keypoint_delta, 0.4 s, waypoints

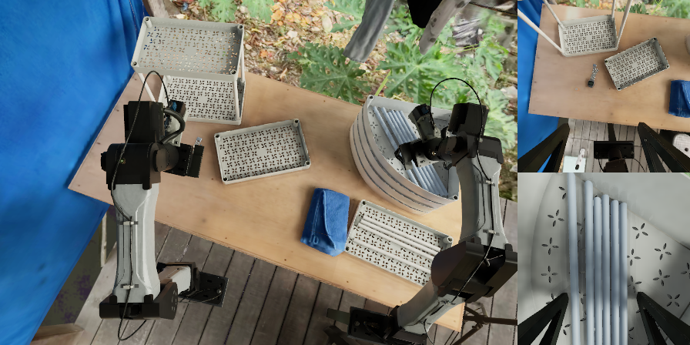R 427 855 368, -13 91 40, 94 -1 34, 92. L -179 723 298, 9 90 42, 98 1 -22, 92. Camera 1021, 1 94 33, 100 -1 0

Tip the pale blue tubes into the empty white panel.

R496500502499500498498500500
